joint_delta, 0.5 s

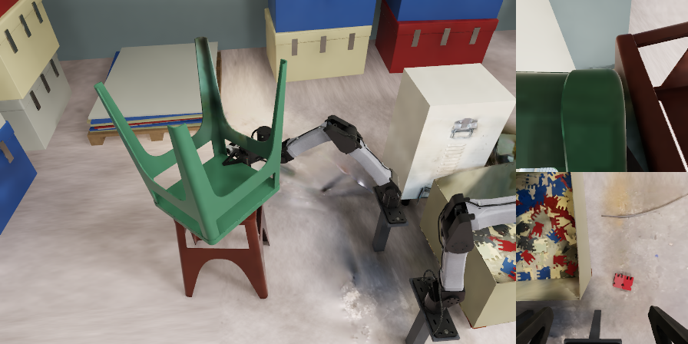R joints -13 77 100 -85 -6 -11, 274 -265 594, 46 1 -89, -2 -100 -2, 92. L joints 163 133 96 37 -43 94, -637 294 497, -90 -43 0, 3 -8 -100, 25. Camera -546 -797 1469, 2 73 -68, 100 -7 -4

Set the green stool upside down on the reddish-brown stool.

L505519474565550490475
